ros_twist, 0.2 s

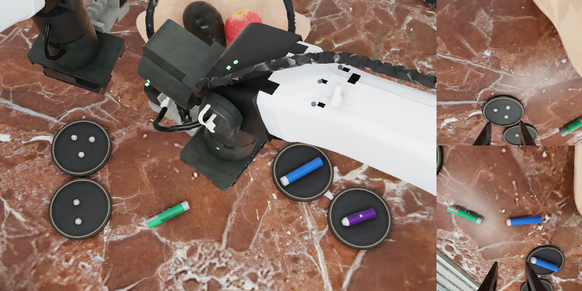R 217 3 102, 6 8 -99, 81 -59 -1, 30. L 328 181 90, -1 1 -100, -34 -94 -1, 29. Camera 4 2 718, 35 1 -94, 1 -100 -1

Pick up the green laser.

right_twist: {linear: {x: -0.062, y: 0.097, z: -0.029}, angular: {x: 0.10, y: -0.01, z: 1.30}}
right_gripper: {position: 0.030}
left_twist: {linear: {x: 0.001, y: -0.001, z: 0.002}, angular: {x: 0.00, y: 0.00, z: 0.00}}
left_gripper: {position: 0.030}
